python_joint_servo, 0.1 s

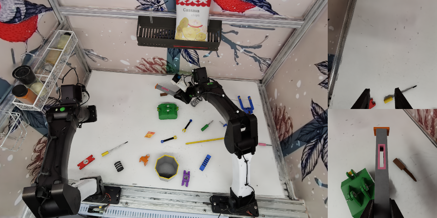R joints 22 128 111 -37 -30 -32, 492 -22 141, 28 65 -70, 91 -42 -4, 18. L joints 11 69 69 -59 0 0, 290 363 225, 48 12 -87, 21 -98 -2, 31. Camera -92 14 935, 53 3 -85, 8 -100 1
right.servo_j([0.389, 2.225, 1.933, -0.639, -0.526, -0.567])
right.gripper.move(0.018)
left.servo_j([0.201, 1.212, 1.209, -1.032, -0.004, -0.006])
left.gripper.move(0.031)

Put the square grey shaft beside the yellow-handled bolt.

right.servo_j([0.453, 2.263, 2.022, -0.696, -0.549, -0.543])
right.gripper.move(0.000)
